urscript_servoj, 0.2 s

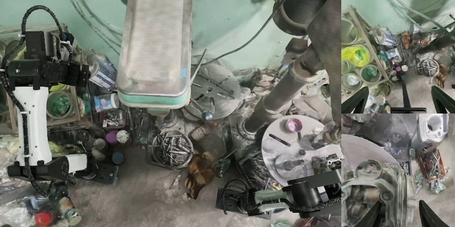R joints -66 98 67 -44 -2 -5, 154 -638 64, 14 -23 -96, -87 -50 -1, 55. L joints 13 76 99 -84 6 12, 272 356 307, 50 1 -87, 0 -100 -2, 94. Camera -70 -34 1041, 34 7 -94, 20 -98 0
servoj([-1.1444, 1.7121, 1.1705, -0.7621, -0.0371, -0.0891]) # right
rq_move(105) # right
servoj([0.2284, 1.3278, 1.7319, -1.4684, 0.1006, 0.2117]) # left
rq_move(0) # left

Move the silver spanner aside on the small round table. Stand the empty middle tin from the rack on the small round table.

servoj([-1.1447, 1.6159, 1.1616, -0.7911, -0.0247, -0.0936]) # right
rq_move(107) # right
